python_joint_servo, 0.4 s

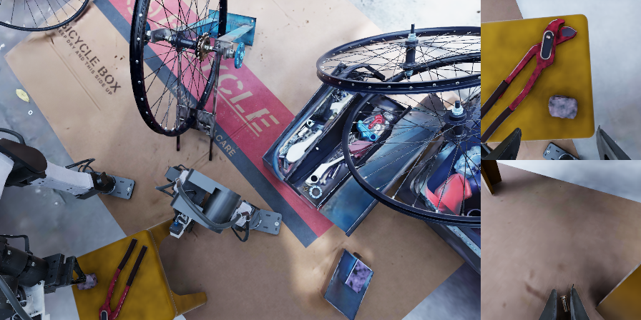R joints 73 96 30 -35 -55 -103, -84 -65 14, -82 13 -56, 16 99 0, 11. L joints -143 85 114 -93 3 8, -236 98 333, -38 -23 -90, -48 88 -2, 74. Camera 24 -340 1013, 16 15 -98, 22 -97 -11
right.servo_j([1.281, 1.669, 0.517, -0.616, -0.959, -1.797])
right.gripper.move(0.011)
left.servo_j([-2.491, 1.487, 1.985, -1.623, 0.060, 0.140])
left.gripper.move(0.074)

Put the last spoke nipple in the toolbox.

right.servo_j([1.253, 1.608, 0.511, -0.661, -0.942, -1.788])
right.gripper.move(0.000)
